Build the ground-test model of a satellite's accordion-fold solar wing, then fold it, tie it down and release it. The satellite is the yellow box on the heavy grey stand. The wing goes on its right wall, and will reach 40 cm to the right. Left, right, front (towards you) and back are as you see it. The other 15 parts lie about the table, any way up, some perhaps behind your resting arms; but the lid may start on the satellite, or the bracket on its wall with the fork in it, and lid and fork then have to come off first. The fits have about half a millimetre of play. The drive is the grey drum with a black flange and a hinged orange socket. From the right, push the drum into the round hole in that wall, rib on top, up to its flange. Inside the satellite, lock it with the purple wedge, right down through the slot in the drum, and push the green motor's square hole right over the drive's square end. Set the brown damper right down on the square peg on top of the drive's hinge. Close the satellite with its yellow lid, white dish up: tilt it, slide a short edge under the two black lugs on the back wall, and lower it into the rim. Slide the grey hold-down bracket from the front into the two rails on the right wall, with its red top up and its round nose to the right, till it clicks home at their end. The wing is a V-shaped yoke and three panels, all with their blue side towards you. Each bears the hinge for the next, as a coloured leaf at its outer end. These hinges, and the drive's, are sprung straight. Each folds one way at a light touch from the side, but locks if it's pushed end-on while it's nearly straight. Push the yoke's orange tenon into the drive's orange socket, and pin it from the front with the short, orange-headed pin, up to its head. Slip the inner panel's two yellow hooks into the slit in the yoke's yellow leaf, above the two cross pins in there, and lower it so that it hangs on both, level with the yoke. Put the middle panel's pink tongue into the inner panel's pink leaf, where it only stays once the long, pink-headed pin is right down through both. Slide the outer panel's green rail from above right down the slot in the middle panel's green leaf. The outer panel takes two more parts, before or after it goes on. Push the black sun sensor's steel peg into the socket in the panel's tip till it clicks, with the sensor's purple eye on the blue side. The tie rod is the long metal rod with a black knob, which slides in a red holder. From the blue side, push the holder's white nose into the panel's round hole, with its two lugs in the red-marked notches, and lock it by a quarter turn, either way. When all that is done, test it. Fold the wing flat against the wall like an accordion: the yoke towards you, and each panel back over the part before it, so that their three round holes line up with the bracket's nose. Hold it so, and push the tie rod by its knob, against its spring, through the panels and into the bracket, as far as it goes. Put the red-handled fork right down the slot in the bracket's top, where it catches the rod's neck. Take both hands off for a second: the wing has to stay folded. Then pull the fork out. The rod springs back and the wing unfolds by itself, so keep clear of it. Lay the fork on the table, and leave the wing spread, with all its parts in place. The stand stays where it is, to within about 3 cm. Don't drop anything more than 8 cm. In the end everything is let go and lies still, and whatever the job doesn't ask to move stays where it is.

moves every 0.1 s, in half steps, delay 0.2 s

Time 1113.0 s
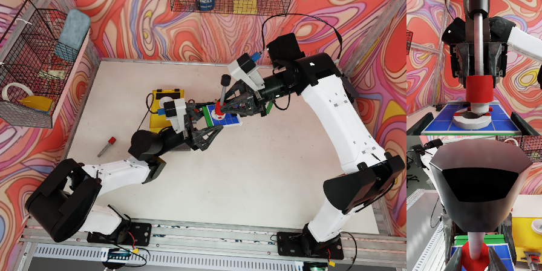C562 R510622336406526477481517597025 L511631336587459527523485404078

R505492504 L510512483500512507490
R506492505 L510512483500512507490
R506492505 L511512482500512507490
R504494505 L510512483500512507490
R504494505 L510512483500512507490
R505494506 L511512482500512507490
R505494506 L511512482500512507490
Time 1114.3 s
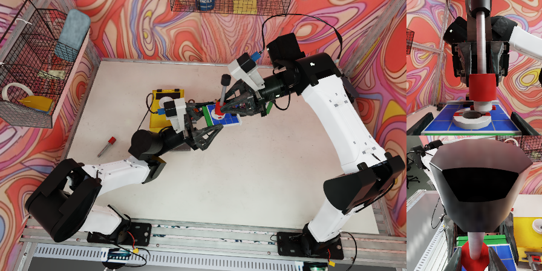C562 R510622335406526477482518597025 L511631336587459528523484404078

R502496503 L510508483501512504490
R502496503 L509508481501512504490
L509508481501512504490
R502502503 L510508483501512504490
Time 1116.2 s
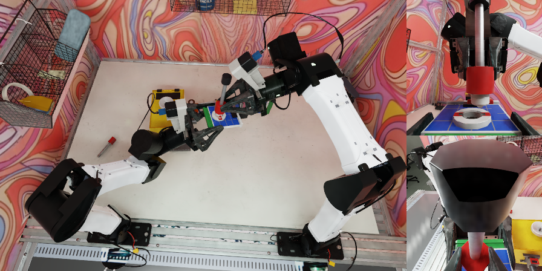C562 R510621335406525478481516597025 L511632335588460526522485404078

L506506488500508503490
L506506488500508503490
L506506488500508503490
L506506491500508503490
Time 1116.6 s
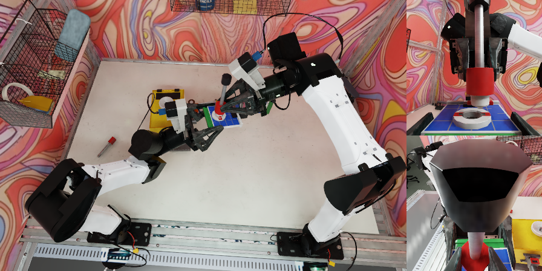C562 R510621335406525477481516597025 L511632335588460526521485404078

L504504492500506503490
L504504495
L503502498
hold
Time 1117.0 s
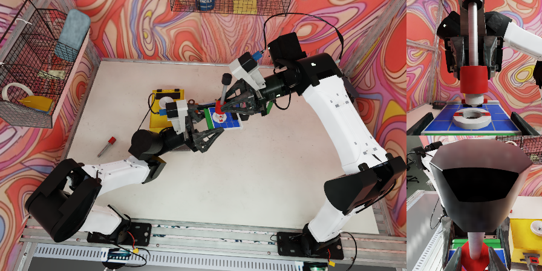C562 R511621336406525478481516597025 L512632334589461523519486403078

hold
R501502502
R504506502503500500490
R503508500
R500508500
R499504498
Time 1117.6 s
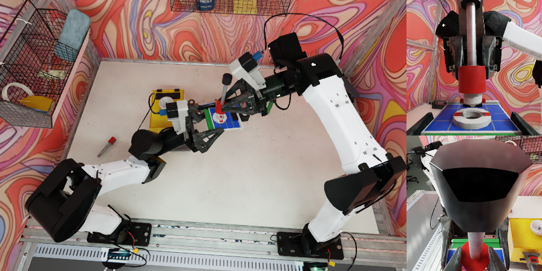C562 R511622336406525478482516597025 L512632334589461523519486403078

R498502497
R498504497
R498504497504498499490
R496504498
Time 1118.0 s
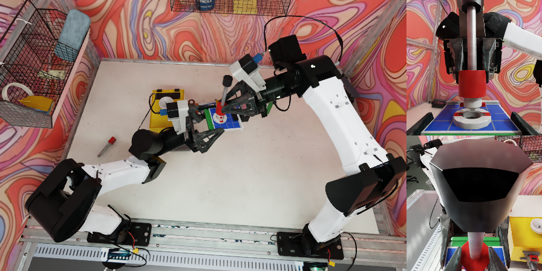C562 R511623336406525478482516597025 L512633334590462523518485403078

R496504498
R496504498
R496504498
R497504500
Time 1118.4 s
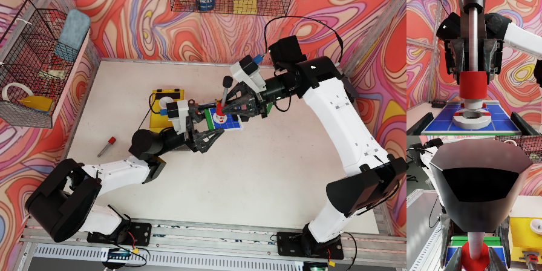C562 R511623336406525478482515597025 L512633334590462523518485403078

R496504498
R496504498
R496504498
R496504498
R496504498
R497504500
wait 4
R500504503
R500506503497500500490
R501506502
R501506502
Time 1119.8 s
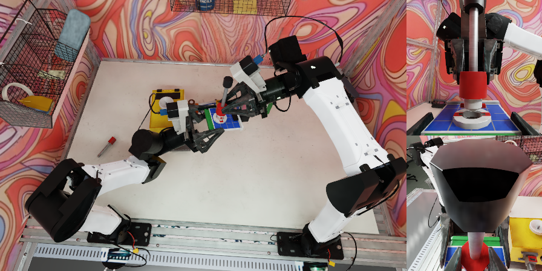C562 R511623336406525478481514597025 L512633334590462523518485403078

R501508502
R501508502
R500508500
R498506501
R498506501
hold
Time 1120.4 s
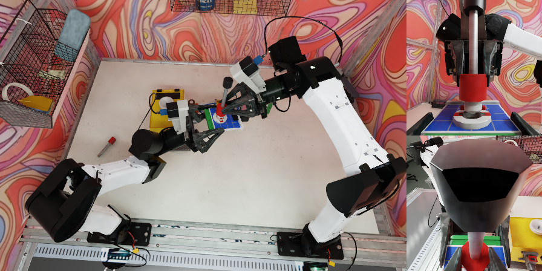C562 R511624336406525478481514597025 L512633334590462523518485403078

R501504502
R501504502
R501504502
hold
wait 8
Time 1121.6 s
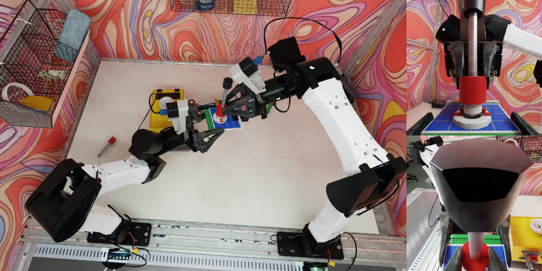C562 R511624336406526478481514597025 L512633334590462523518485403078

hold
R498502501
R498506501
R497508500
R497508500
R497504500
R498500501
R499496498
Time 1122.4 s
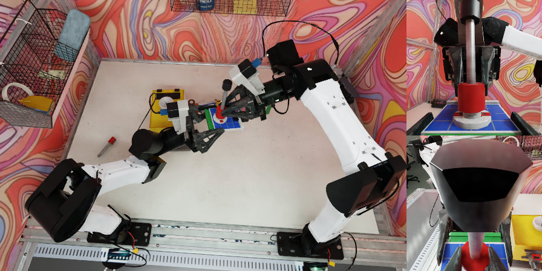C562 R511626336406525477481517597025 L512633334590462523518485403078

R499494498
R500492500506500501490
R500490500506500501490
R500490500
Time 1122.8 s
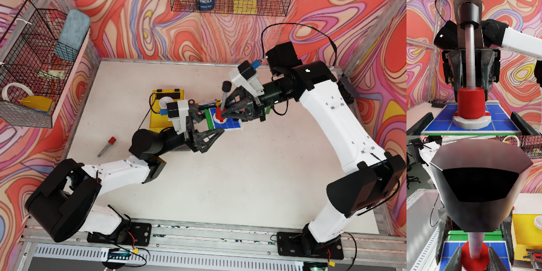C562 R511628336406525477481517597025 L512633334590462523518485403078

R500490500
R500490500
R500490500
R500490500
R500490500
R500490500
R500492500
R498496501
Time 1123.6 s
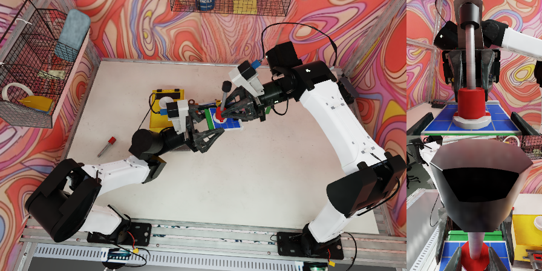C562 R511627335406525477480517597025 L512632334590462523518485403078

hold
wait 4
R498504501503502498490
R498510501502504496490
R500512500501504494490
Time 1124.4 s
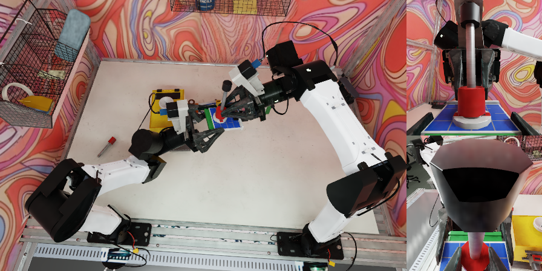C562 R511627335406525477480516597025 L512632334589461523518485403078

R500516500499504496490 L499504498
R500518500498502494490
R500518500496502495490 L500504497
R500516500496502495490 L500504497
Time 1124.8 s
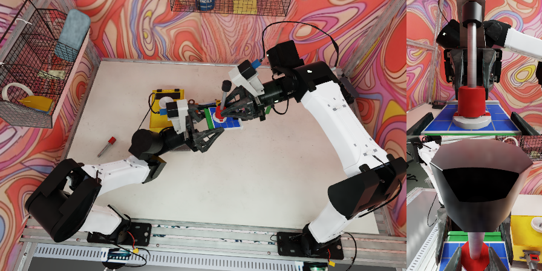C562 R511627336406525478481514597025 L512632334589461523519485403078

R500516500496502495490 L500504497
R500516500496502495490 L500504497
R502508499499502498490 L500504497
R502500499501500502490 L500504497
L500504497
L500504497
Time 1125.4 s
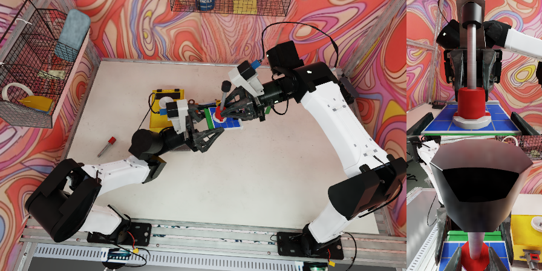C562 R511627336406526478482514597025 L512632334589461523519485403078

hold
hold
hold
hold
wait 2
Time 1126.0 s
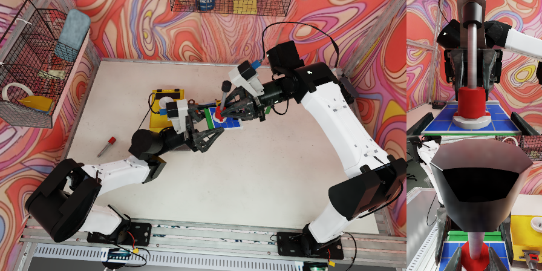C562 R511627336406526479482514597025 L512632334589461523519485403078

hold
hold
hold
hold
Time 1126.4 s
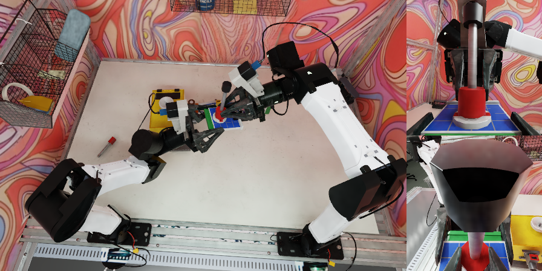C562 R511627335406526479482513597025 L512633334589461523519485403078

R500506500496500498490
R500512503496502495490
R500518503495502494490
R499524506494502492490
R500524507494504492490
R500522507494504492490
R500522507494504492490
R500518507497504492490 L500496503
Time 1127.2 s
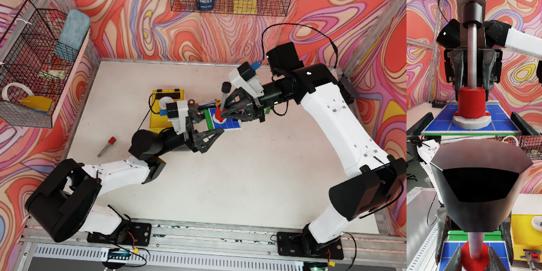C562 R511628335406526478482515597025 L512633334590462523519485403078

R500518507497502492490 L500494503
R500518507497502492490 L501496502
R500516507497504492490 L501496502
R500516507497504492490 L501494502
R499516508497504492490 L500494503
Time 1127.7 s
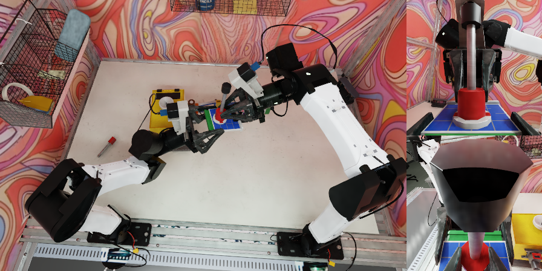C562 R511628335406526478482515597025 L512633334590462523518485403078

R499516508497502492490 L500494503
R500516507497502492490 L500496503
R500516507497504492490 L500494500
R499516508497504492490 L500494503
R499516508497504492490 L500494503
R499516508498502494490 L500494503
R499516508500502493490 L500494503
R499512506499508496490 L500496500502494499490
R500508500499512498490 L502500499501490502490
R500508503498518497490 L500498500501482502490
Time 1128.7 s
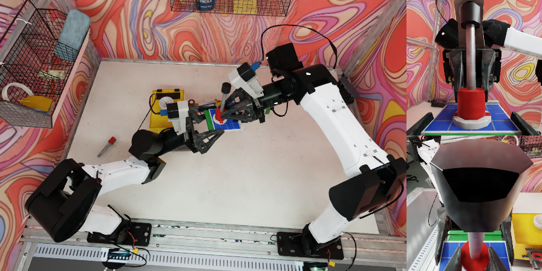C562 R511628335406526478482516597025 L512633334590462523518485403078

R498506507496522495490 L496498505502474503490
R495508516494528492490 L495500514502468503490
R494512519493532490490 L494504519501464504490
R494514522492536489490 L494504522501460504490
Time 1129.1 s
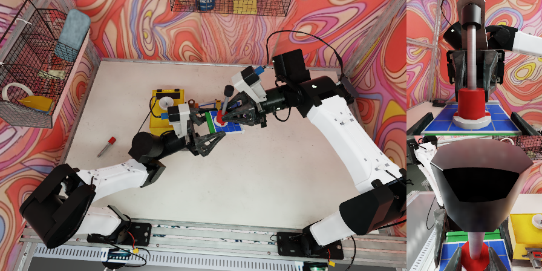C562 R512627333404524484487515598025 L513633331589463525521486403078

R492512523492536489490 L492504523504456505490
R492512523492538489490 L492504523504454505490
R493514525492540489490 L491504524504452505490
R492516523489542488490 L491508522503452508490
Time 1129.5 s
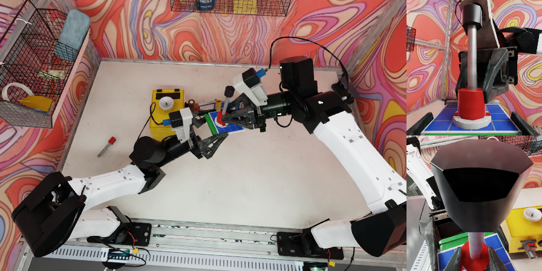C562 R512627333404526497501517599025 L513633331586464536534488407078

R494516522490542490490 L490506520503452508490
R493516520490542490490 L490506520502452509490
R493516520490542490490 L490508520503454510490
R494516522490542490490 L489508518503454510490
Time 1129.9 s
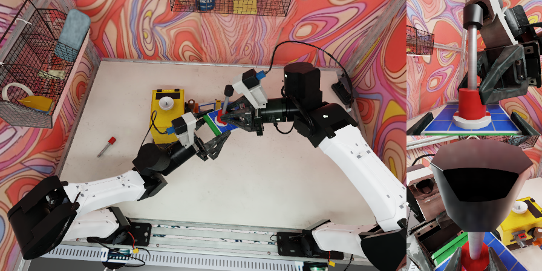C562 R512627333405530513519518597025 L513632332579465551551490415078

R497516522491542492490 L490506517503456510490
R498516521491540492490 L492506516503458510490
R500512520492540493490 L493504518503460508490
R501510522492538493490 L494500519503462508490
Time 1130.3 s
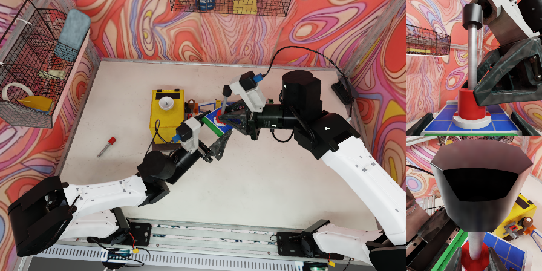C562 R512628334410534528536519591025 L513633332569467564566493425078

R504508519495536494490 L496498518503464508490
R503506518496532495490 L496496515504468505490
R503506515496528495490 L497496512504472505490
R505506514496522498490 L497496512502478503490
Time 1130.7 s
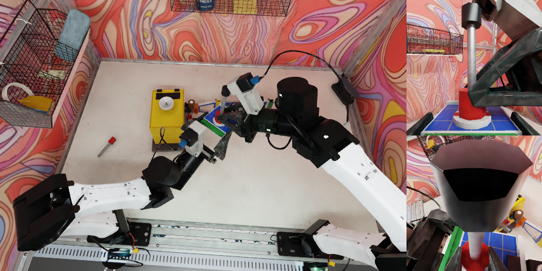C562 R511629335416538540549520585025 L512634333560468574577496436078

R505506514496516498490 L497496512502484503490
R504506512499512498490 L498496511501490502490
R504506512499510498490 L499496508501492502490
R503506510500508497490 L500494507501492502490
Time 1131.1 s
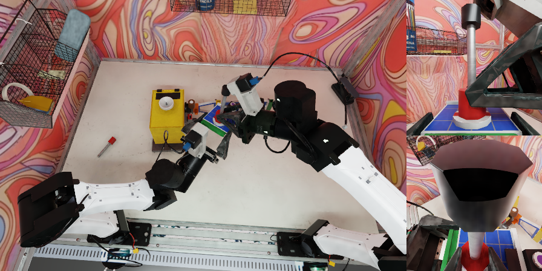C562 R511629335419539545555521581025 L512634333555469577581498441078

R503504510500508497490 L500494507501494502490
R503504510500508497490 L499494508501494502490
R506504511500508497490 L502496509500494500490
R504504509500508497490 L502494506
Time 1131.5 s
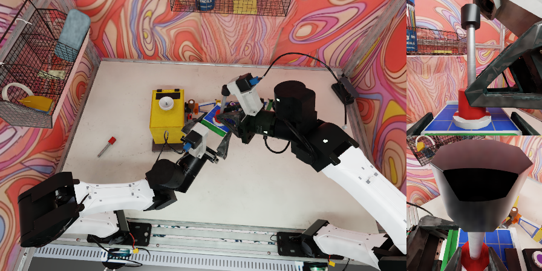C562 R511629335420539545555521581025 L512634334555469577581499442078

R503506510500508497490 L502494506
R503504510500508497490 L500496507500494500490
R504504509500508497490 L500494507500494500490
R506504511500508497490 L500494507500494500490
R502502506499504498515 L500494507500494500490
R500500500500500500515 L500494510502494499490
R500500500500500500513 L500494510502494499490
L504496505
R502500506 L506500501
R502502509 L507500500
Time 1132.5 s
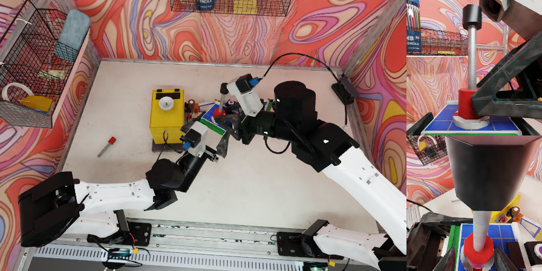C562 R511629334419539544554521581038 L511633334552468579583498444078

R502502509 L508502501
R502502509 L508502501
R503504510 L508502501
R503502510 L508502501
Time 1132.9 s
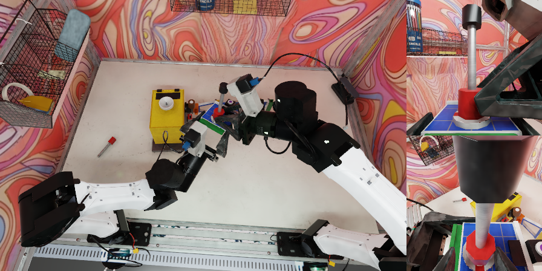C562 R511629334418538543554522582038 L511633334552468579583497445078

R503502510 L508500501
R503502510 L508500501
R503502510 L508500501
R502502509 L508500501
R502502509 L508502501
R502502509 L507502500
R503502510 L506502498
R502502509 L506500498
R502502509 L504500499
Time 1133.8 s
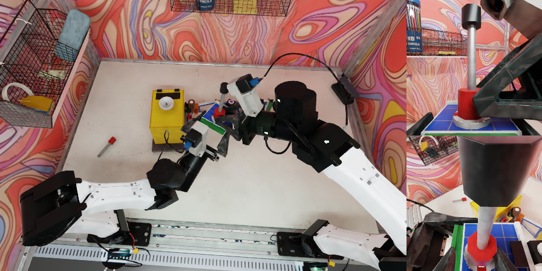C562 R511629334419538543554522582038 L511633335552468579583498445078

R515496504502504499540 L504500499
R530492500502506499540 L507500500502502503490
R544478485505502496534 L506500498
R554466475509498496514 L506500498
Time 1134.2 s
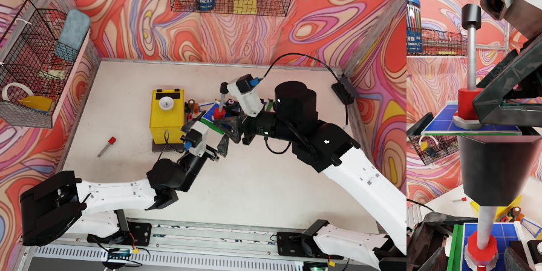C562 R512628333419538544554522581067 L511633335552468579583498445078

R549452466521486492507 L508500497
R540436463530478490500 L506500498
R528424464542472489500 L506500498
R522426462546468488500 L506500498
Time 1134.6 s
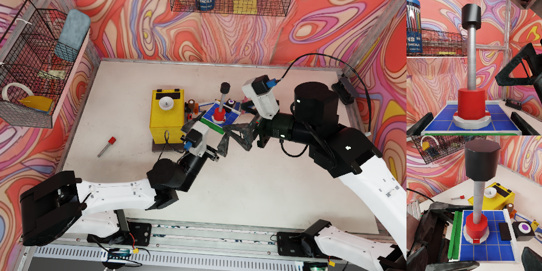C562 R519624330419538544553517583091 L511633335552468579583499445078

R519432459548468487500 L508500497
R519434459548468487500 L508500497
R520434456548468487500 L506500498
R518436454551470488500 L506502498
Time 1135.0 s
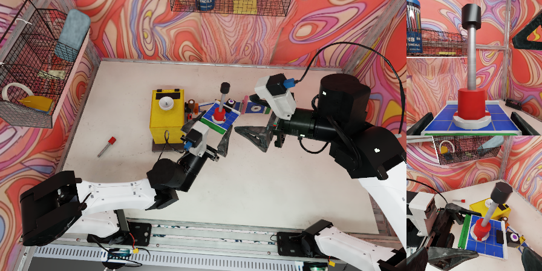C562 R523613325414533540542497591091 L511633335552468579583499445078

R518440450549470489500 L506502498
R519444449549472489500 L508502497
R519446449549472489500 L506502498
R518446447550472490500 L506502498
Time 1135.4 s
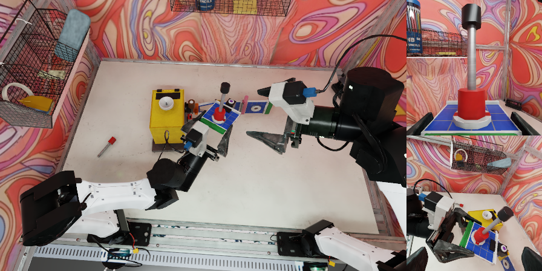C562 R526603318411528535528473592091 L511633335552468579583499445078

R511476467545468487500 L506502498
R504504489539466486500 L508502497
R495542521525466484500 L503486488
R491562542515468487500 L500470480
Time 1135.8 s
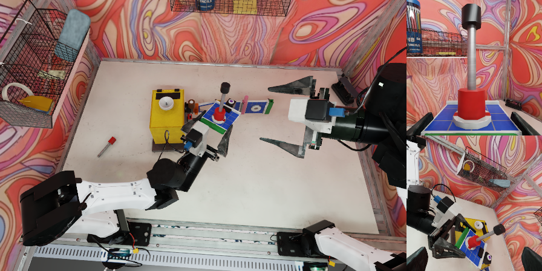C562 R529595311407523530514449585091 L511633335552468579583499445078

R486576558506470488500 L495456474
R491560542501478492500 L493462478
R494562539500478497500 L485460476
R501554532504478502500 L483462473496498508490
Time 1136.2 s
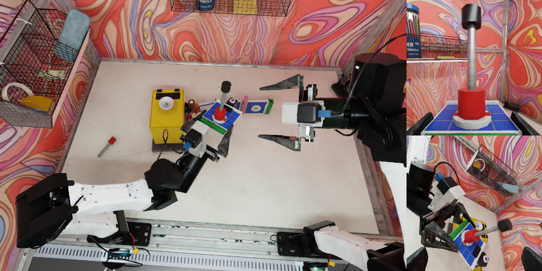C562 R528603319406528518499443582091 L511628332552466578583498444078

R502568543502476503500 L478450464496498508490
R498556538498480501500 L483462473498498507490
R502560540498480504500 L488464487503502510490
R507558537500480510500 L495472496507506520490
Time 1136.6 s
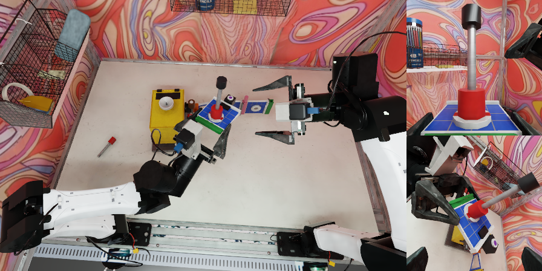C562 R528612325405529510491442581091 L508618327552464577582497443078

R512564541498480514500 L498462494511510522490
R513574548496482518500 L508456501518518521490
R513574548497484522500 L523464508525526524490
R509552533500488520500 L532488509519524523490
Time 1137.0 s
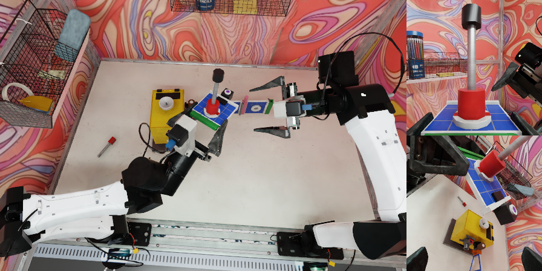C562 R530621332403526503486441579091 L506610326555463575581501442078

R498534521501490519500 L539500506520528527490
R489522516503490518500 L542500504524534529490
R480516510501492514500 L536494511527536530490
R472508506500494510500 L530492507527538530490
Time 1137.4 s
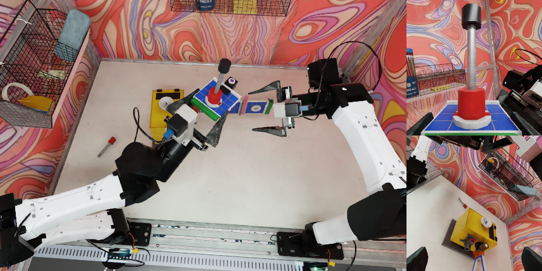C562 R531631337402519498487440579091 L507605329564460566575514436078

R477498502498496507500 L527496500525542531490
R484486499 L522500496524544532490
R493484500 L512508496521544532490
R496492498 L506516495519544533490
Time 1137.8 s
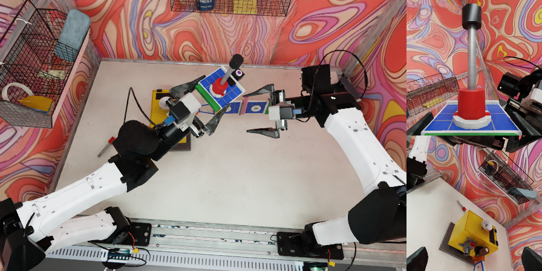C562 R528634339401515496488439578091 L509603333576461551563532430078

R496498495494498502500 L497522492518544534490
R496500495494498502500 L490524490515542534490
R497500492493498500500 L480526490512542533490
R497500492493498500500 L473530487509542533490
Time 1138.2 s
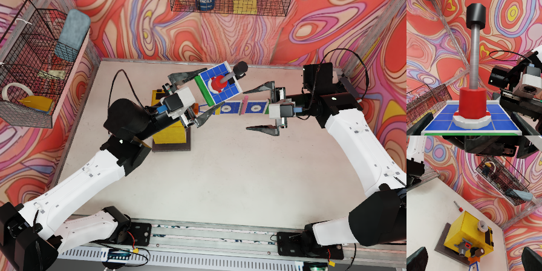C562 R528632339401514497489437577091 L507603336589468532545548425078

R497498492493498500500 L485558493508540531490
R497498492493498500500 L499586496504538529490
R497498492493498500500 L509576496499530523490
R497498492493498500500 L524576495498518514490
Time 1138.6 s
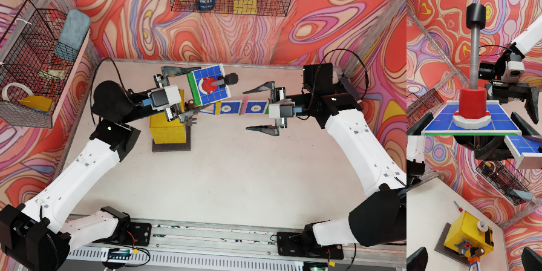C562 R528632339401514497489437577091 L503606336597479514525559423078

R497498492493498500500 L532574493498510507490
R498498494494498502500 L539578496497504502490
R498498494 L538576502494502502490
R499498496 L529562506
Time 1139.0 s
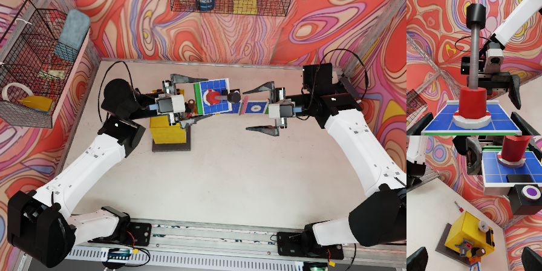C562 R528632339401514497489438578091 L506616335599485503512562422078

L520546507497494500490
L518538507497492500490
L513532508496492501490
L510532507496494501490
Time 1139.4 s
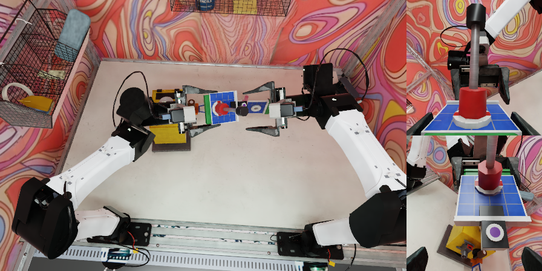C562 R528632339401513496489439579091 L511623334599486501509562422078

L509534508494494502490
L510538507492494503490
L512540506492494503490
L514538505492494503490
